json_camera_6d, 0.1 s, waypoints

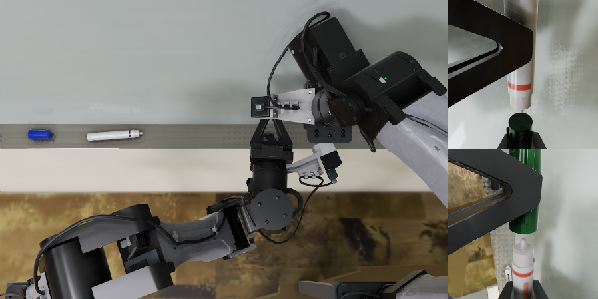R 156 -65 653, 2 -4 100, 0 -100 -4, 16. L 81 -58 665, 6 -97 25, 5 26 97, 18. Camera 787, 1 -29 -96
{"right": {"position": [0.156, -0.065, 0.653], "rotation": [-1.000, 0.002, 0.023, -0.003, -0.999, -0.043], "gripper": 0.016}, "left": {"position": [0.081, -0.058, 0.665], "rotation": [0.997, 0.047, -0.067, 0.053, 0.255, 0.965], "gripper": 0.018}}

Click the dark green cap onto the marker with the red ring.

{"right": {"position": [0.151, -0.064, 0.653], "rotation": [-1.000, 0.002, -0.004, -0.001, -0.999, -0.039], "gripper": 0.000}, "left": {"position": [0.095, -0.056, 0.663], "rotation": [0.997, 0.064, -0.051, 0.033, 0.256, 0.966], "gripper": 0.000}}
